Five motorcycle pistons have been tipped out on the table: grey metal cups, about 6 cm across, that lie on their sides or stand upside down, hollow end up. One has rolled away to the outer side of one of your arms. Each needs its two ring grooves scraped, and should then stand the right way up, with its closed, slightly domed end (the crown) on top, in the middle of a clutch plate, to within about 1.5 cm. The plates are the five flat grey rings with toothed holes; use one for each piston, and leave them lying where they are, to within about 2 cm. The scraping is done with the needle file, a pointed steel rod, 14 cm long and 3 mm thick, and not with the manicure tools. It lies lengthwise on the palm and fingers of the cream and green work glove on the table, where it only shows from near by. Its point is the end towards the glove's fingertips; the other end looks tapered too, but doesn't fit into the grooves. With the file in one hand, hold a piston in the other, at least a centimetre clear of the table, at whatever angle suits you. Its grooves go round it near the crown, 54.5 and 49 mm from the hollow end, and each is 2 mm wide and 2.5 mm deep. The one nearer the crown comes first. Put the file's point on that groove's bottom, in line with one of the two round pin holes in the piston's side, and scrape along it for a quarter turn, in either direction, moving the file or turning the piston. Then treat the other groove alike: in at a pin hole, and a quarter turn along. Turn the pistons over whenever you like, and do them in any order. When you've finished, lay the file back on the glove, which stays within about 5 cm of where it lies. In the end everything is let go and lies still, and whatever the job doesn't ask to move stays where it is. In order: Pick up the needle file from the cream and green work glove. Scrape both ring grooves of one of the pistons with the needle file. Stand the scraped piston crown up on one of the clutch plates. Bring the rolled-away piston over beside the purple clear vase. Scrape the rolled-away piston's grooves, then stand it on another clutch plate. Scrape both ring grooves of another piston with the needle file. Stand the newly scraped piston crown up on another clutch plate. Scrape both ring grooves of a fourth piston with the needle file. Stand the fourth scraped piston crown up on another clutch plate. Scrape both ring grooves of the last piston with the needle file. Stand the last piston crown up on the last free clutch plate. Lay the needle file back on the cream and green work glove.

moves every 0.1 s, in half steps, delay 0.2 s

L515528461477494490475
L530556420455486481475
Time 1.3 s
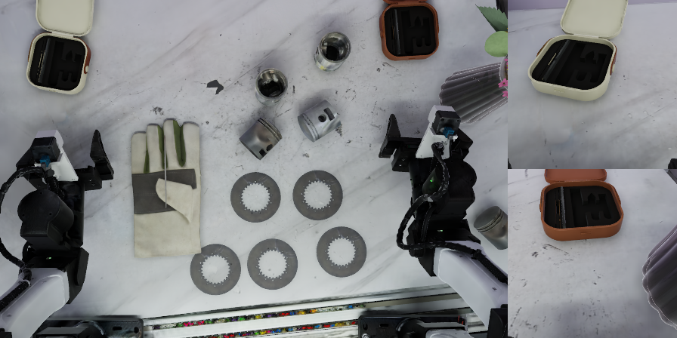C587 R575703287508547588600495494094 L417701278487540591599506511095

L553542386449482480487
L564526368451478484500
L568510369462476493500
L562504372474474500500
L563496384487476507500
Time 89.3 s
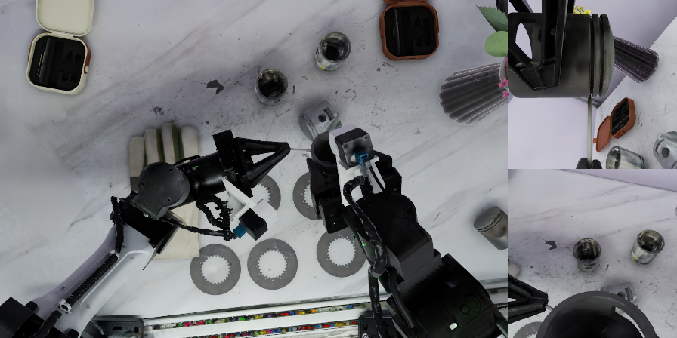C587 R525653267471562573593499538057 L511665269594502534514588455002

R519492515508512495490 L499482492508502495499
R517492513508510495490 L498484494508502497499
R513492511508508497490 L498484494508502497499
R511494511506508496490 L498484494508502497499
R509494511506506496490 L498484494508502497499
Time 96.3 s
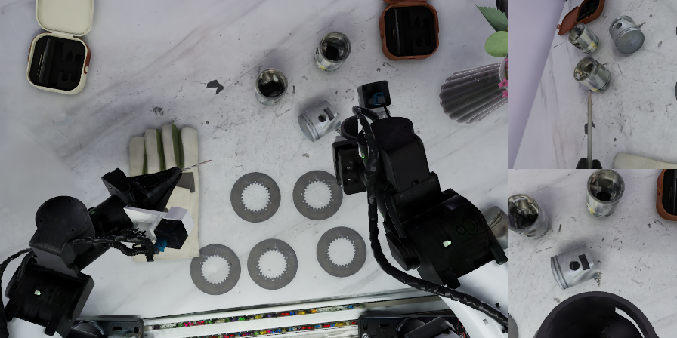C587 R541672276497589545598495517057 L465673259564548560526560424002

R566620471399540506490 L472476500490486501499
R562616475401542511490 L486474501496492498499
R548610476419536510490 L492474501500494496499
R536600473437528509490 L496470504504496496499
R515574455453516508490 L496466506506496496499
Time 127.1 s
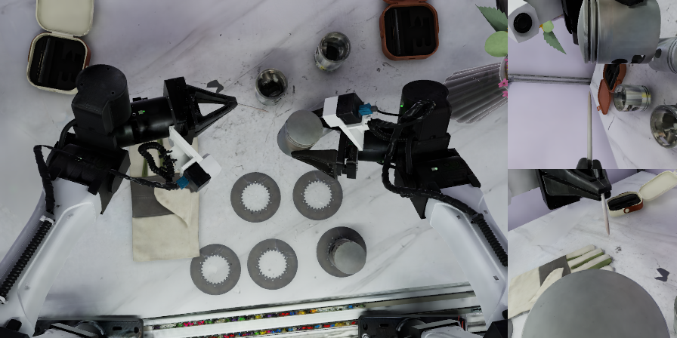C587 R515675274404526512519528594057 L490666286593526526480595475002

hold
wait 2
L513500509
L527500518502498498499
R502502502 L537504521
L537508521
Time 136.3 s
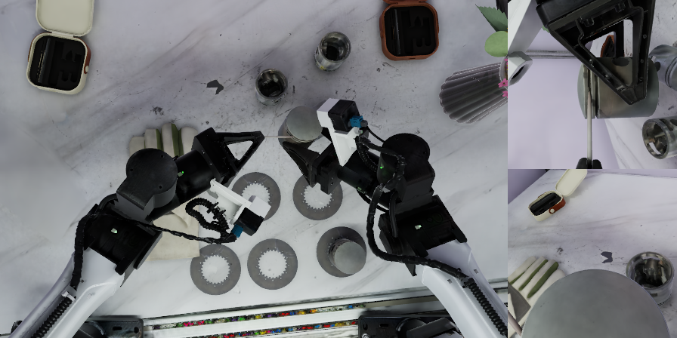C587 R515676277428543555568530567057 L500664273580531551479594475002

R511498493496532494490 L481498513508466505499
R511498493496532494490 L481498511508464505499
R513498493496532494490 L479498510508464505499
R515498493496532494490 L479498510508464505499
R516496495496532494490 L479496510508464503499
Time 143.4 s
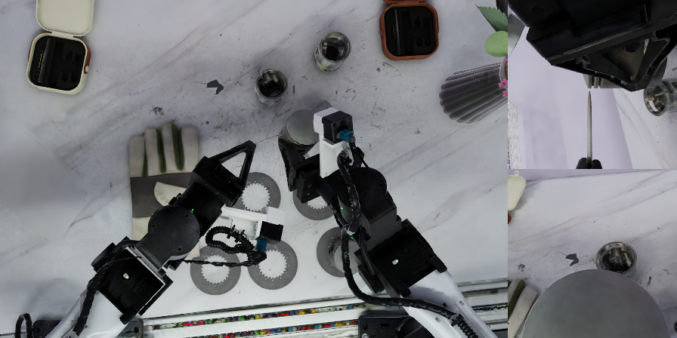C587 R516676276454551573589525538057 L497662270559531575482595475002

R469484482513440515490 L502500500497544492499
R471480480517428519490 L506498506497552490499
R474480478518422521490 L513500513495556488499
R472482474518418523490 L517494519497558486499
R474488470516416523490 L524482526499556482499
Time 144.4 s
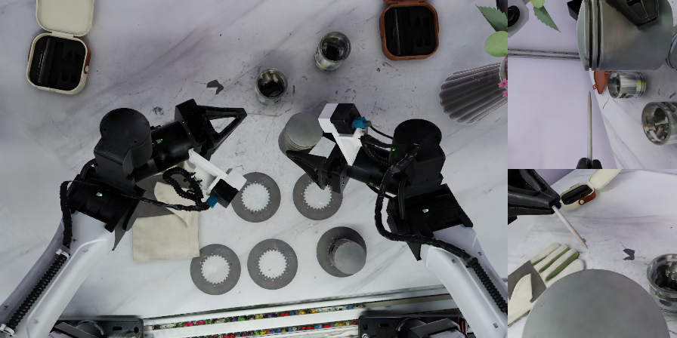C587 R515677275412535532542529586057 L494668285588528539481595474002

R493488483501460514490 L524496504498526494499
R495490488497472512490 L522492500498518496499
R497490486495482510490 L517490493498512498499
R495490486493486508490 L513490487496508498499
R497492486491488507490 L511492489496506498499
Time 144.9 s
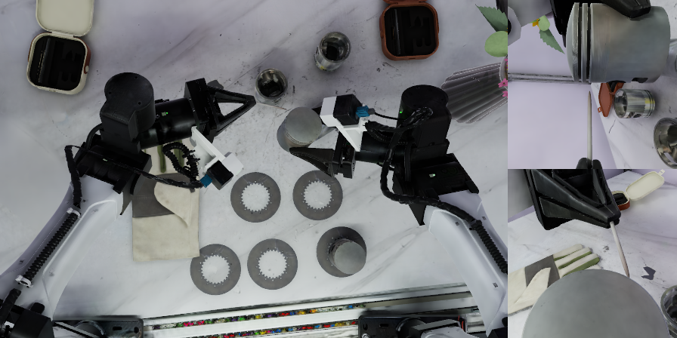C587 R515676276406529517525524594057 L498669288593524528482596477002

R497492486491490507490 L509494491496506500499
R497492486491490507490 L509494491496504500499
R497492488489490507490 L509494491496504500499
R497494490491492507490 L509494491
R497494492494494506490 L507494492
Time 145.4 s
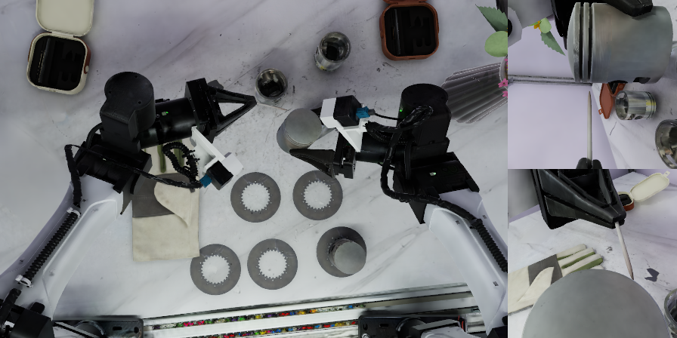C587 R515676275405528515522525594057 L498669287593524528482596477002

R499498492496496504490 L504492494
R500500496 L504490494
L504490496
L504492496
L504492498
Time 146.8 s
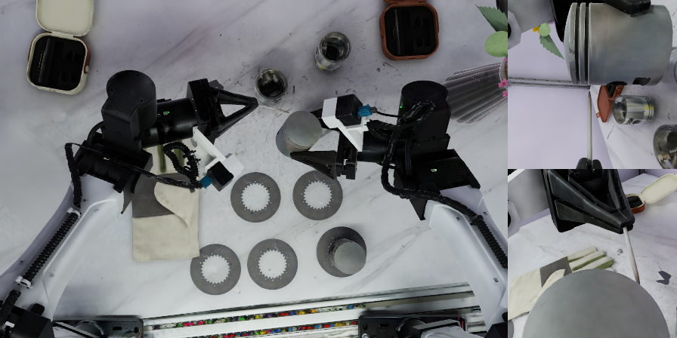C587 R514675274404526511518528594057 L498669287593525526482595475002

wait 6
L500500500498500498499
L500500498496500498499
L500498496496504498499
L503498492498506498499
L503498490500506498499
L503498490500508498499
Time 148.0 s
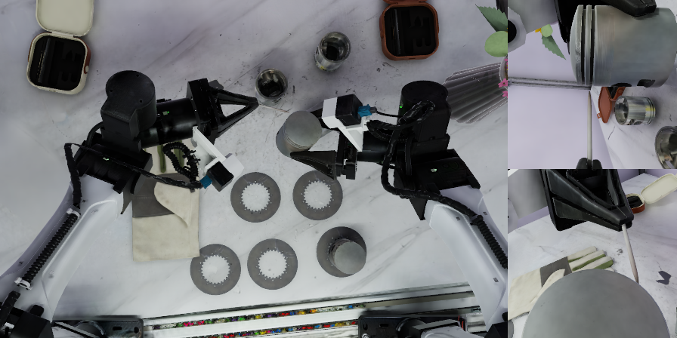C587 R514675274404526511518528594057 L499668286594524525483595474002

L501500492490504495499
L500500494480500494499
L503500492482502495499
L503500492486502495499
L503500492508508501499
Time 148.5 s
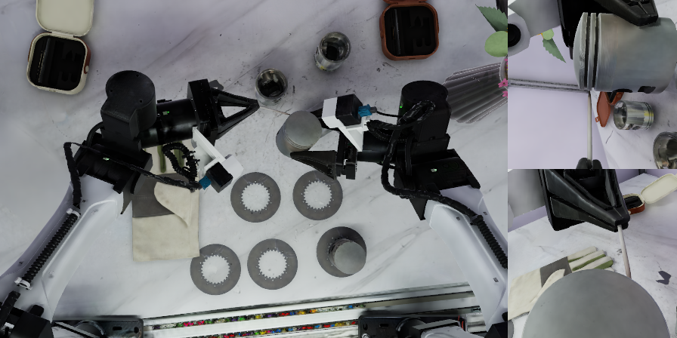C587 R514675274404526511519528594057 L499668286594524524484594469002

L503498490528512504499
L501500492522510504499
L500502494508506501499
L500502494
L500502494
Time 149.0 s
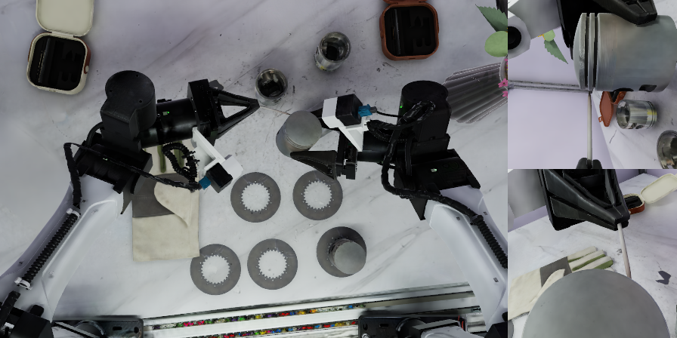C587 R514675274404526511519528594057 L499668286594523524483595475002

L500502494
L500504494
L500502494
L500504494
L500502494
L500502494
L500502494
L500502494
L502504496
L502504496
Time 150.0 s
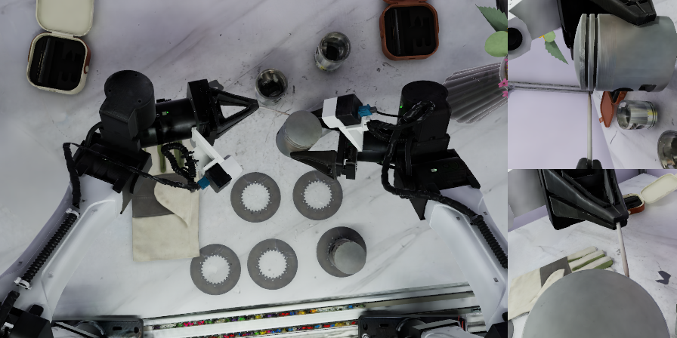C587 R514675274404526511519528594057 L498667286595523523483595475002

L502504496
L502504496
L502504496
L502504496
L502504496
L502504496
L502504498
L502504496
L502504498
L502504498
L502504498
L502504498
L502504498
L502502496524506506499
L502502496549512512499
L502504496543512511499
L502504494529510508499
L502506494504504502499
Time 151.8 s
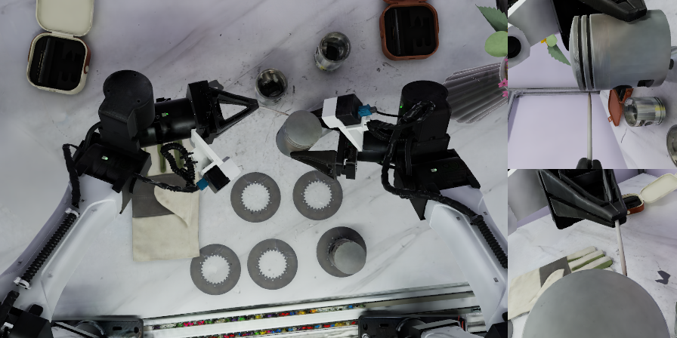C587 R515675274404526512519528594057 L498667286595522523480598492002

L502506494488500499499
L502506496484498499499
L502508498484498499499
L502508498486498499499
L502506498488498499499
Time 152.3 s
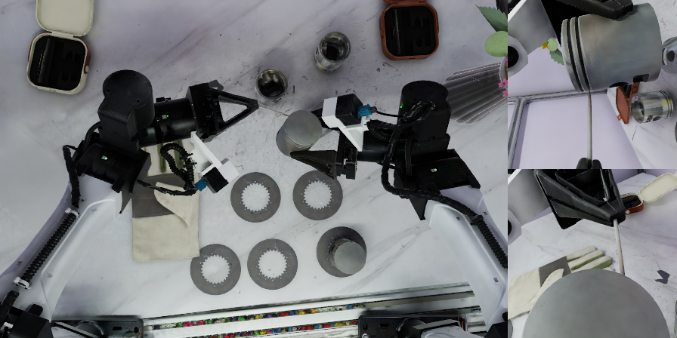C587 R515675274404526512519528594057 L498667286595522523479598495002

L502506498490498499499
L502506498490498499499
L502506498492498501499
L502506498492500501499
L502506498
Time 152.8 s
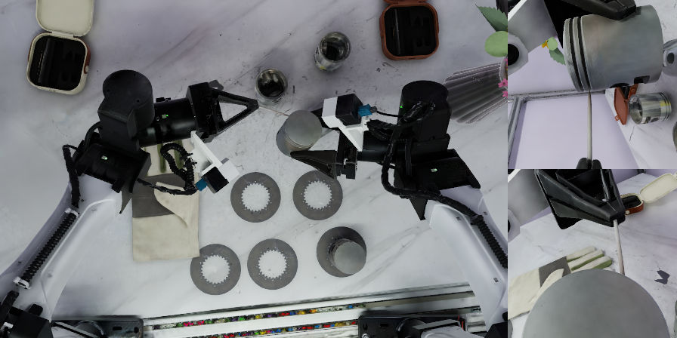C587 R515675274404526512519528594057 L498667286595522523479598492002

L502506498
L502506498512504505499
L502504496525508508499
L502504496525508508499
L502504496520506506499
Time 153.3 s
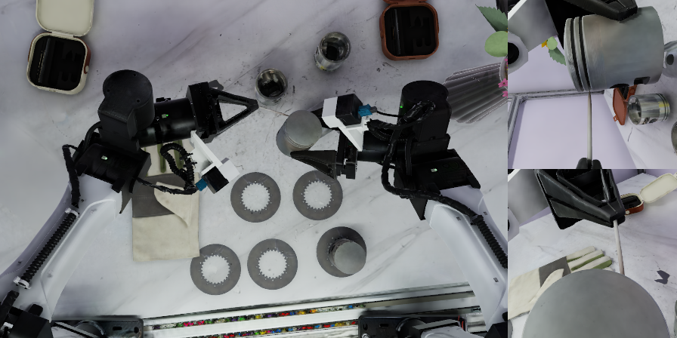C587 R515675274404526512519528594057 L498667286595522523479598494002

L500504500504500502499
L500504500492498499499
L500504502490496499499
L500506502492496501499
L500506504
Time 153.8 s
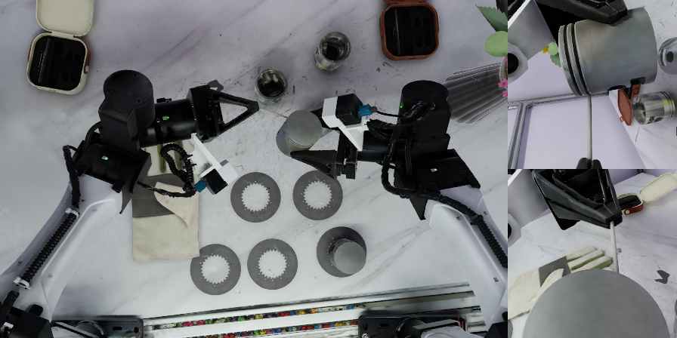C587 R515675274404526512519528594057 L499667285595522522478598497002

L500504504
L500504504
L500504504
L500504504
L500504504
L500504504
L500504504
L500504502
L500504502
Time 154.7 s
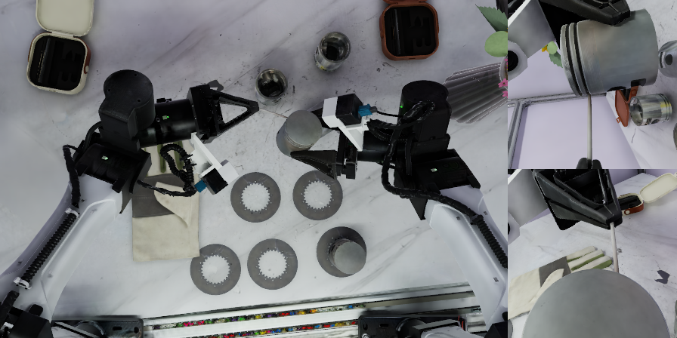C587 R515675274404526512519528594057 L499667285595522522478598495002

L500504502
L500504502
L500504502
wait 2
R500504498498500500490 L494496504480486494499
R500508496494500500490 L487488507463474489499
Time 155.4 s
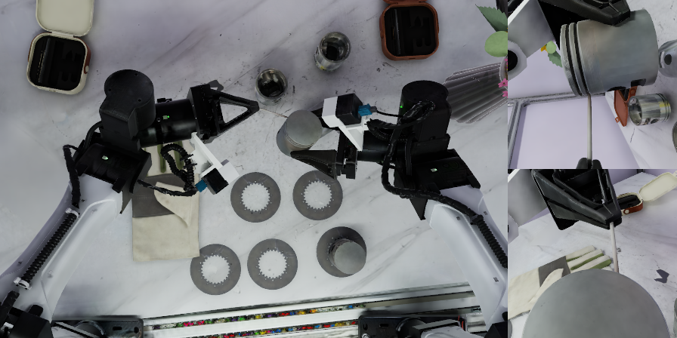C587 R515675274404527512520528594057 L499667285595523522478597495002

R502510498494504498490 L486488505467476489499
R502508500494508498490 L486484503483480493499
R504510502494514496490 L486480501496484496499
R506510504494520494490 L486478499502484496499
R508506507497526492490 L484472497506482496499
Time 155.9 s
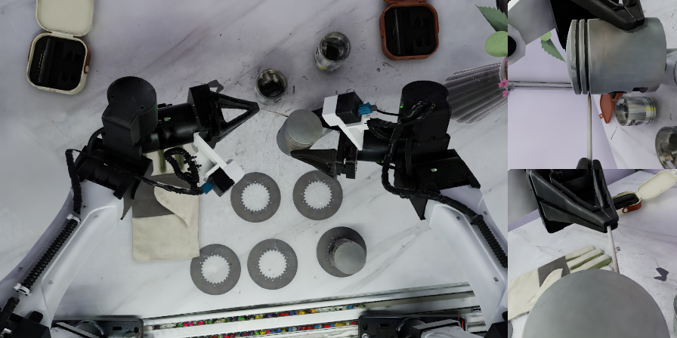C587 R515676275405527513522530593057 L499669285593525527481595477002

R506498506497530490490 L486464497508480497499
R504494504499530490490 L486460497512478497499
R502494504499530492490 L484460501512476497499
R502496502499530492490 L484464499512476497499
R504498504497532492490 L486466501512476497499
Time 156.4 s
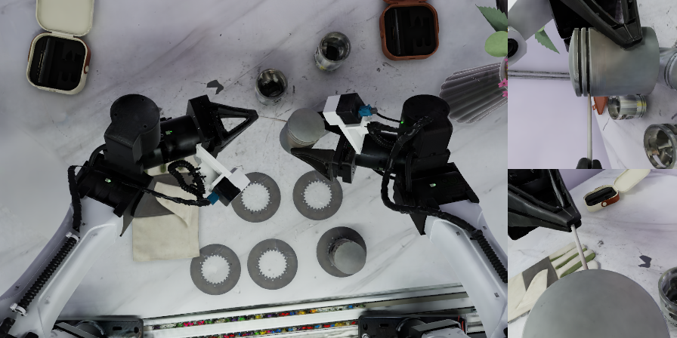C587 R516677275409533526537532587057 L498669281589528535480595474002

R504498504497532492490 L486464501512476497499
R504496504499532492490 L486462505514474495499
R504494504501532492490 L486462503514474495499
R504494502501530492490 L486462505514474495499
R504492502501530492490 L483460507514474495499
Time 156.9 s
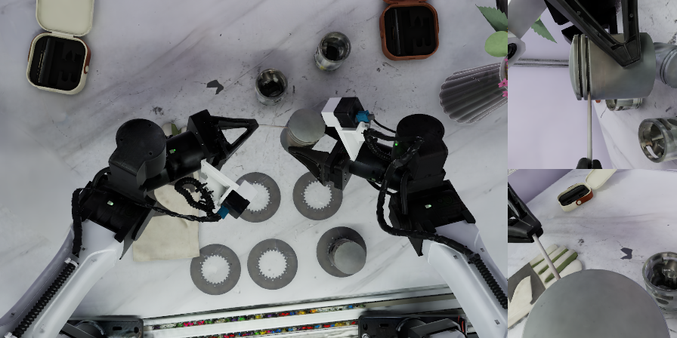C587 R517679276417539540553533578057 L498669278585531543479594474002

R502492502501530492490 L483460507514472495499
R504492502501530492490 L483460507514472495499
R504494500501530492490 L483462509514472495499
R504494498501530492490 L483464509512472495499
R504496496499530492490 L481468511512470495499
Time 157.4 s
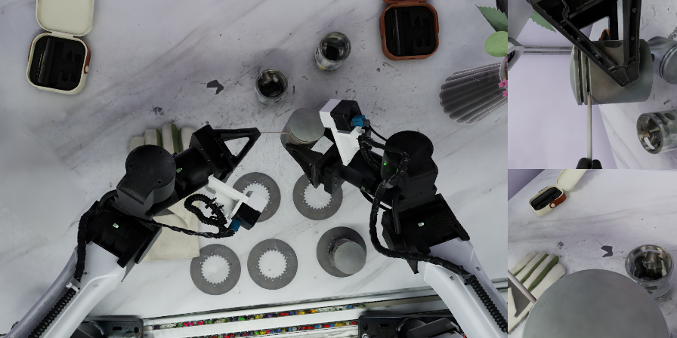C587 R517678277427544553567531567057 L499668274579532552478594475002

R506496494498530494490 L481468511512468495499
R506496494498530494490 L481468511510468495499
R506496494498530494490 L479468512511468493499
R506494494498528494490 L477470514511468493499
R506494494499528492490 L475470516512466495499
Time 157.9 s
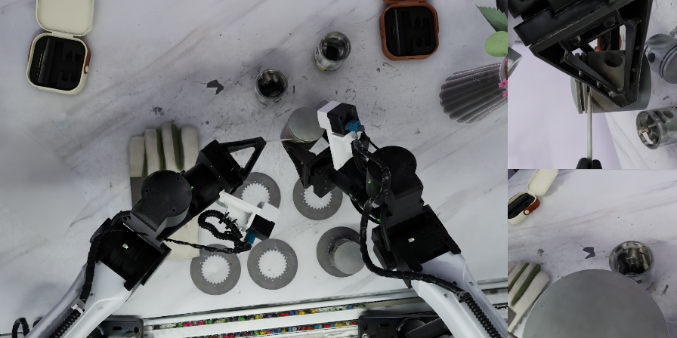C587 R516678277439549563579528554057 L501667271573533560478594475002

R508492497499528492490 L477468516512466495499
R506486498500526494490 L477466516513468493499
R504482500500524496490 L475464518513468491499
R502476502504518498490 L472462522513472489499
R500472502506514498490 L472460522513476489499
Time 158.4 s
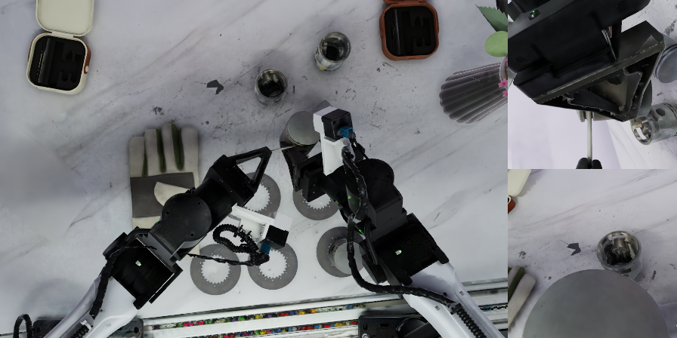C587 R516680275451554568587526542057 L503668268566535566476594474002

R498470502506510500490 L474460524511480487499
R498470504506508500490 L476460522511482487499
R498466504508504503490 L476464524509484489499
R496464504510502505490 L474466524509484489499
R494464504510502505490 L472470526509484491499
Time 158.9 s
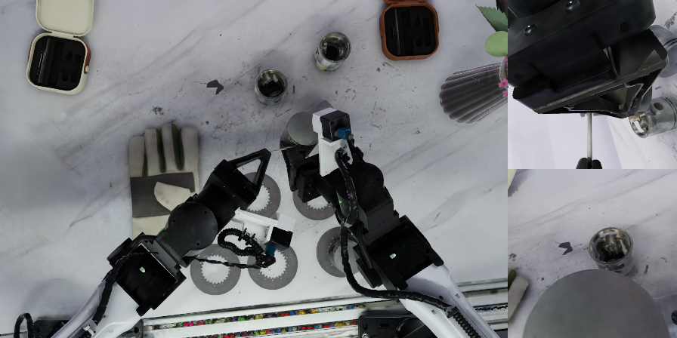C587 R517681275455556570589525538057 L502668267563535569476594474002

R496462504510502505490 L472474526507482490499
R496462504510504505490 L472472526507484490499
R496462506512502505490 L472472526507484490499
R496462504512502505490 L472472526509484491499
R496462504512502505490 L472472526509484491499
R496464506510502505490 L472474526507484490499
R494470506508502505490 L474478522507484492499
R494480504506500504490 L476488520504486494499
R494492500 L481496519502488498499
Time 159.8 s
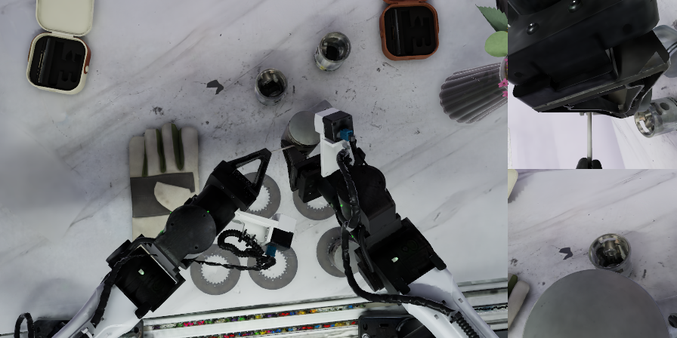C587 R517677276456553572590524537057 L502665268563531571480595476002

R496498498 L483500517502492500499
R494500498 L485502513502492502499
R494502496 L496504506
R502506500 L511504491
R508510503 L517504487498510500499
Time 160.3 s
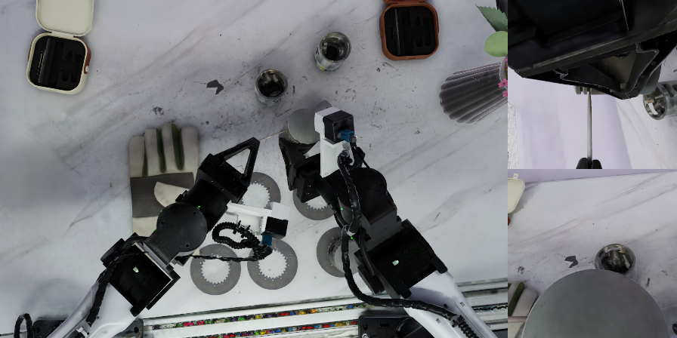C587 R515675275454551573589526538057 L498664272557529577483596476002

R508510505 L515504487498510500499
R508510503 L513504491498508500499
R506508502 L511504491498506500499
R504508502 L511504493498506500499
R504508500 L509504493498506500499
R504508500 L509504493498506500499
R504508500 L509504493
R502508500 L508504495
R502506500 L508502495
L506500496
L504500496
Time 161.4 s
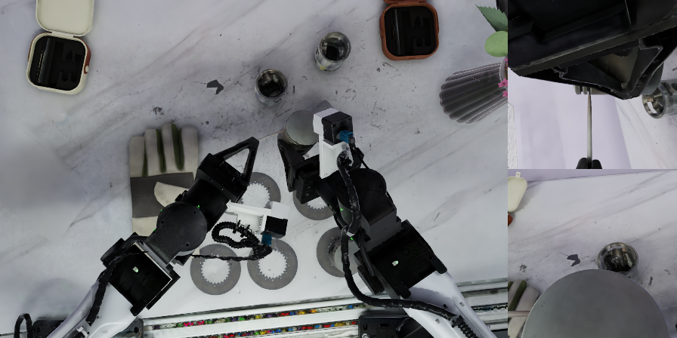C587 R515676275454551573589525538057 L498665271558530576483595476002

L504498498
hold
R502502502500500498490 L498498496500498500499
R504506502498502498490 L494496494
R504504502498506498490 L495496492502496500499
R504504502498508498490 L497496492502494500499
R504502502496512496490 L497494490502490502499
R504500502496516496490 L497492488502488502499
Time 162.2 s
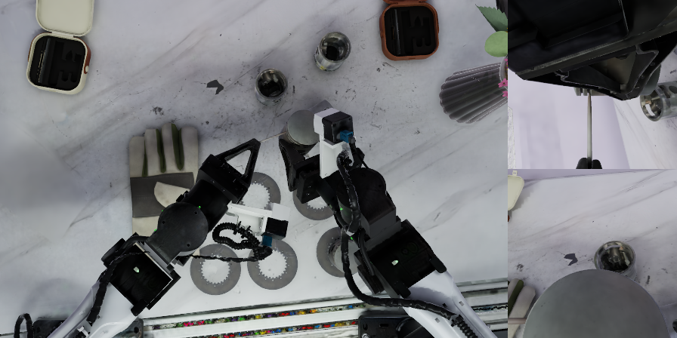C587 R516676276456552573590524537057 L499666270558530575482595476002

R498496500496514498490 L490492493502486502499
R494492500498510500490 L484490501502484500499
R494488502498506500490 L477488508504484500499
R492488501 L477488508502486500499
R492488501 L477488510502486498499
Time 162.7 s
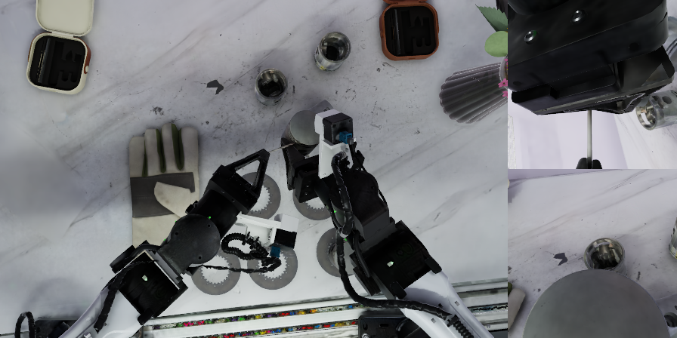C587 R517677276461553575592522532057 L502666267559531575480595476002

R492488499 L477488508502486498499
R492486499 L477488508504486498499
R492486499 L477488510504486498499
R494488502 L479490510502488500499
R498494502 L485494509502490500499
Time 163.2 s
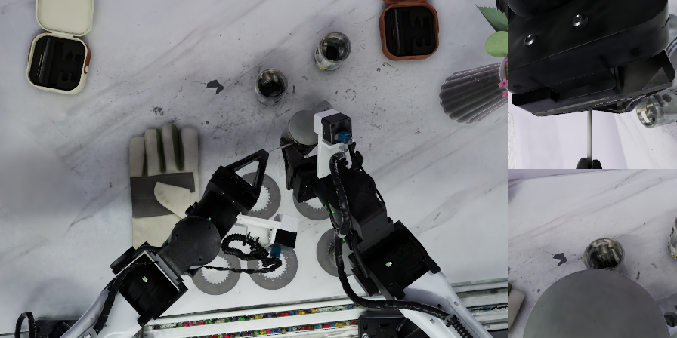C587 R516677276462554575592522531057 L501665267558530576481595476002

L489500507500494500499
L491502507
L494502506
L496502504
hold
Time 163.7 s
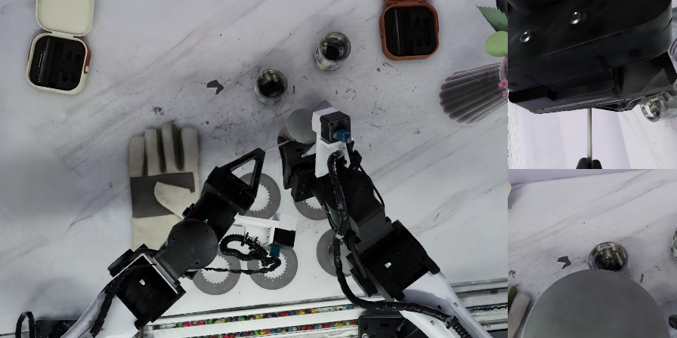C587 R516676276461553575592524531057 L500664267556530577483596476002

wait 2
R502504498 L490504493498500502499
R502506498498500500490 L483506489496500504499
R502506498 L452506448486502503499
R502504498 L427506410478504500499
R482502477508488499490 L400512412448500478499
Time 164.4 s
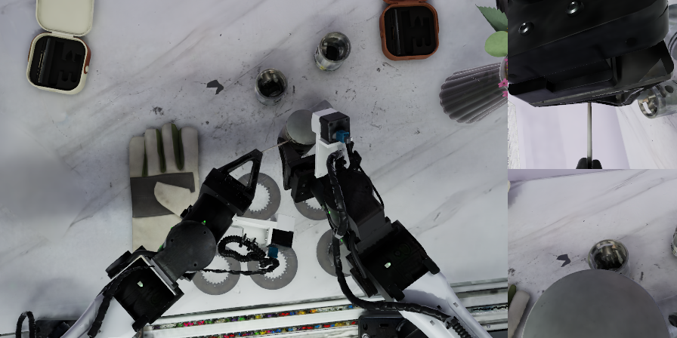C587 R516676275462554575592523531057 L497666266554532578481595474002

R459504453516474499490 L391518436419494458499
R435518411522458498490 L387526477406482445499
R423534378527448494490 L394538490402478440499
R416536363528444496490 L420522492420482442499
R414532361530442498490 L438496497440484445499
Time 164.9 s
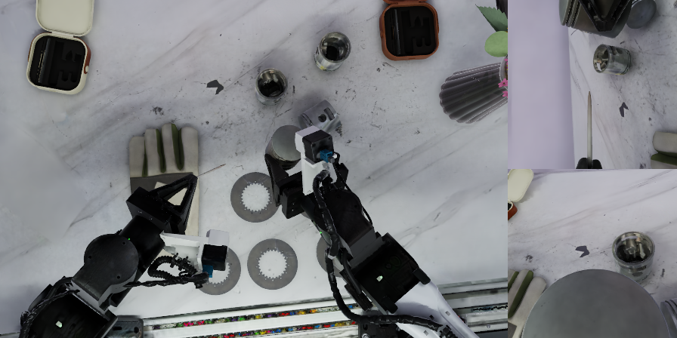C587 R507679264450550571586519547057 L470670258551551569506578438002

R416528365532444502490 L462474503467490457499
R418524367534446505490 L475464510484492469499
R418526367532448506490 L497464508496500480499
R420536368530448506490 L508464507501504486499
R440548389524458504490 L514462507505506488499
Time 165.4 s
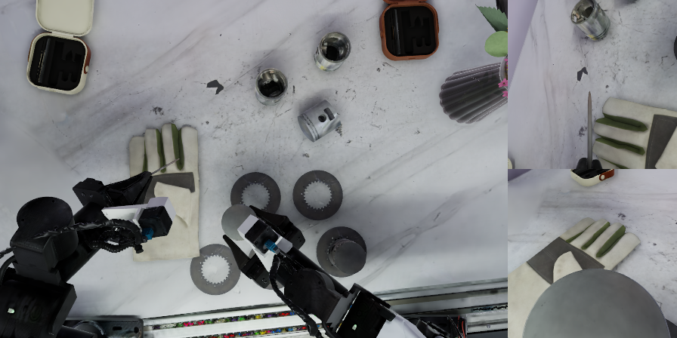C587 R488688234425542552560509579057 L457674258552559562532553422002

R457556410520466506490 L513464509507506490499
R486560451512482501490 L511462511509506493499
R506564478506492494490 L511462511509506493499
R514538495 L509468511508504495499
R514518499 L506480506506504496499
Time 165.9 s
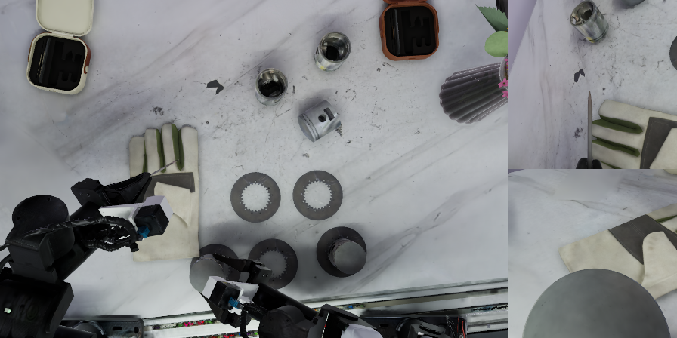C587 R478701217417541537541501591057 L458672258554558561533552421002

R514508497 L504492504
R516510497 L502494504
R518516495 L502494504
R518518495 L500494504
R516516495 L500496502
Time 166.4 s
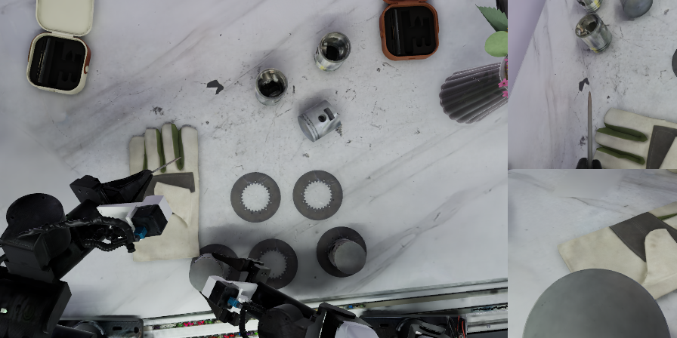C587 R478702217416539538541500591057 L459670259556556561533552421002

R508510499
R504504500
hold
hold
hold
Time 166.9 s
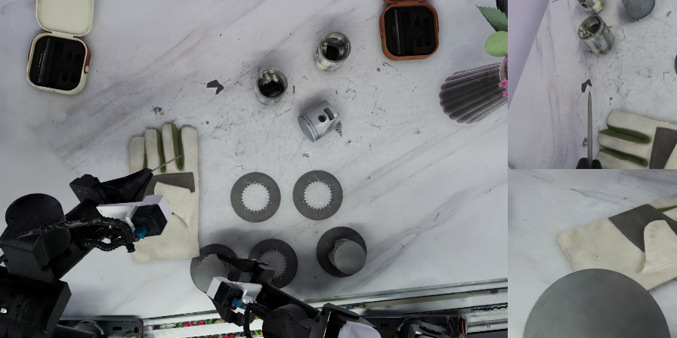C587 R480703216416540538541499591057 L459669259556555561533553422002

R498508500500502504490
R496512498499502508490
R498522496500502506490
R498522494500500504490
R496512496500500504490
R496508496500500502490
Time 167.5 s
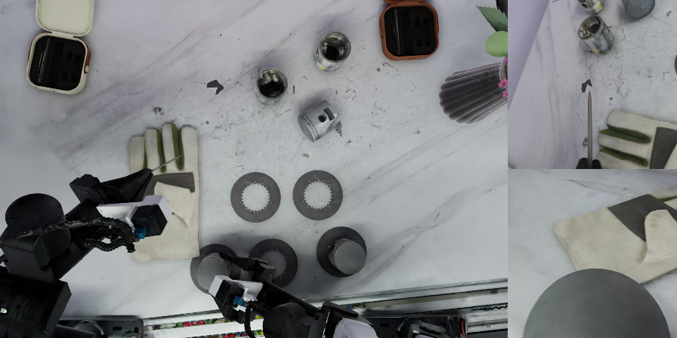C587 R481709216417541538541498591057 L459669259556555561533553422002

R498502496
hold
R498498496498500502529
R498500496498500500529
R498502496498500500525
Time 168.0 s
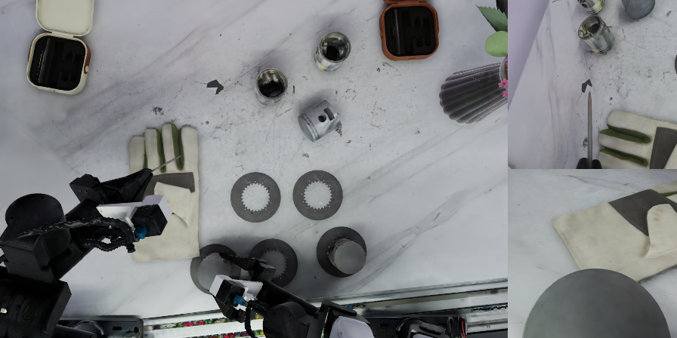C587 R480709216417540538541498591059 L459669259556555561533553422002

R502508496
R502510496
R504510498
R502510498
R504510500
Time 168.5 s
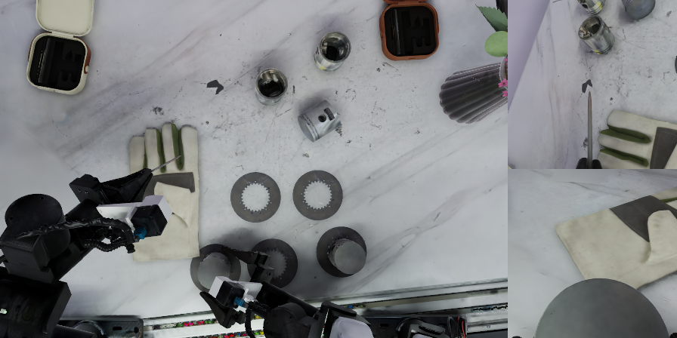C587 R480708216416538538541499591084 L459669259556555562533554422002

R502508500
R502506500
hold
hold
hold
